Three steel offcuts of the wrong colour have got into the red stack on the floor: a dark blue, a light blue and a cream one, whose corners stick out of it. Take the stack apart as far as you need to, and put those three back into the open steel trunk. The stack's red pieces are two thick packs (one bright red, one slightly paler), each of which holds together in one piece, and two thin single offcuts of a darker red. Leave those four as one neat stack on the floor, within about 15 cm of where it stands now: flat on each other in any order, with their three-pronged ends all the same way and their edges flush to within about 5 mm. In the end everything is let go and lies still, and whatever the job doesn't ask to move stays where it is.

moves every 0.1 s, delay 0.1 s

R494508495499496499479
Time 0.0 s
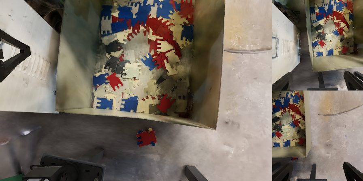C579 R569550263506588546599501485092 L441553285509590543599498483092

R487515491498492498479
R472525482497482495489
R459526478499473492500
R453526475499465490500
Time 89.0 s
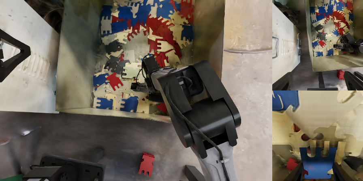C579 R511684285503600496517503598053 L441553285509590543599498483092

R500498513503498501500
R500498513503498501500
R500498513503499501500
R499498513503499501500
R500498511
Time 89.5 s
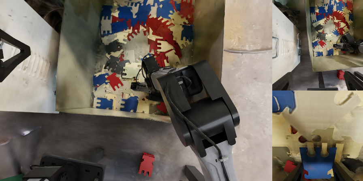C579 R510684287502600498517501599053 L441553285509590543599498483092

R501499505
R502500499
R501501497
R501500497
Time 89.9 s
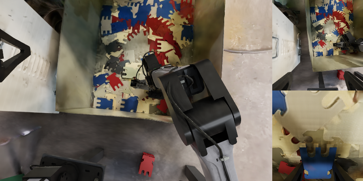C579 R510683289501600500516500599053 L441553285509590543599498483092

R501500497
R501500498
R501500498
R501500497
R501500498
R501500498
R501500498
R501499498499500500535
R501498498499500500535
R501486498499500500520
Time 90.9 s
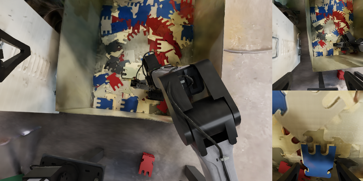C579 R510683288501600499516500599087 L441553285509590543599498483092

R500473498
R500451500
R499429503
R497410508503500501500
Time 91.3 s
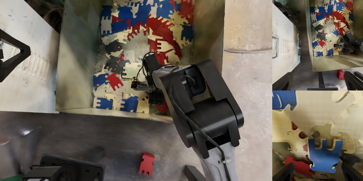C579 R511679286503600496516504599087 L441553285509590543599498483092

R497403508504500502500
R500406501
R504411493
R505415490497500499500
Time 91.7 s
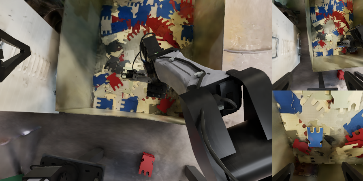C579 R509650290501600501516499599087 L441553285509590543599498483092

R504414493
R502415498
R502418497
R503428495
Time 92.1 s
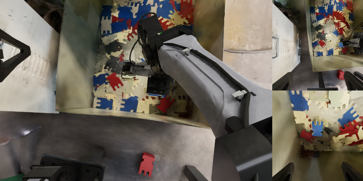C579 R509628290501600499516501599087 L441553285509590543599498483092

R503436493
R503446492
R503452493
R502462494
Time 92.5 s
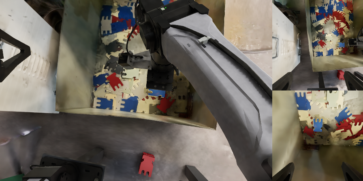C579 R510615290502600497516503599087 L441553285509590543599498483092

R502470496
R501476498503501501500
R500478500504501501500
R499478502505501502500
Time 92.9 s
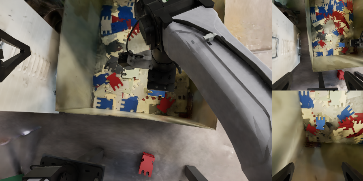C579 R510613288503600494515505599087 L441553285509590543599498483092

R499478503505501502500
R499480503505500502500
R499486503504500501500
R500495501
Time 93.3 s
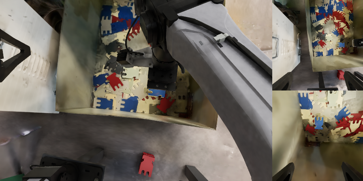C579 R510608289501600499515501599087 L441553285509590543599498483092

hold
R500503500
R500503500
R500503500
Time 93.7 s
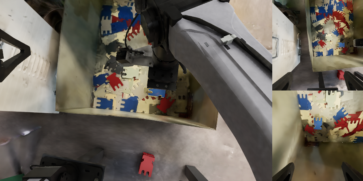C579 R510607289501600499515501599087 L441553285509590543599498483092

R500503500
R500503500
R500503500
R500503500
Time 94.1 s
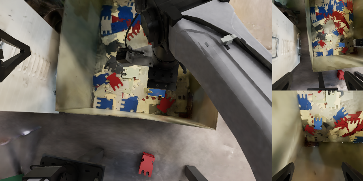C579 R510607289501600499516501599087 L441553285509590543599498483092

R500503500
R501503500
R501503500
R501503500
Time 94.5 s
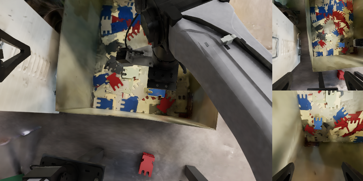C579 R510607289501600499516501599087 L441553285509590543599498483092

R500503500
R500503500
R500503500
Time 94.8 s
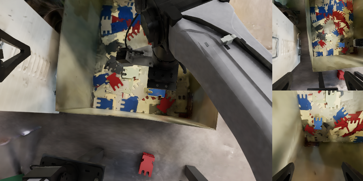C579 R510607289501600499516501599087 L441553285509590543599498483092

R500503500
R500503500
R500503500
R500503500
R500502500
done
